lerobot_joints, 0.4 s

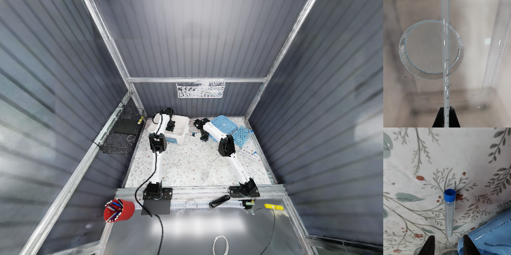R joints 33 151 144 -88 13 -40, 425 -74 51, 5 -24 -97, 96 -26 11, 30. L joints -6 146 147 -85 2 -82, 504 243 96, 9 -5 -99, 97 -24 10, 4. Camera -121 68 902, 63 -1 -77, -2 -100 0
{"right_j1.pos": 33.0, "right_j2.pos": 150.9, "right_j3.pos": 144.3, "right_j4.pos": -88.4, "right_j5.pos": 13.2, "right_j6.pos": -40.1, "right_grip.pos": 32, "left_j1.pos": -6.0, "left_j2.pos": 146.5, "left_j3.pos": 146.6, "left_j4.pos": -84.9, "left_j5.pos": 2.4, "left_j6.pos": -82.1, "left_grip.pos": 5}

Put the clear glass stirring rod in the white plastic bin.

{"right_j1.pos": 32.7, "right_j2.pos": 152.4, "right_j3.pos": 142.2, "right_j4.pos": -84.9, "right_j5.pos": 13.3, "right_j6.pos": -40.6, "right_grip.pos": 32, "left_j1.pos": -5.1, "left_j2.pos": 147.5, "left_j3.pos": 139.4, "left_j4.pos": -80.8, "left_j5.pos": 0.7, "left_j6.pos": -84.0, "left_grip.pos": 0}
